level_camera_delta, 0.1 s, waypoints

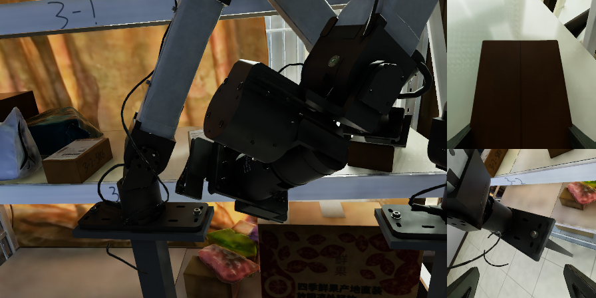R -32 208 381, -61 56 57, 78 53 31, 92. L 301 253 645, 40 71 58, 82 0 -57, 78. Camera 296, -3 35 94, 100 8 0

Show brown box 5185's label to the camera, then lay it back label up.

R500500500500501500501 L480460490500499480496
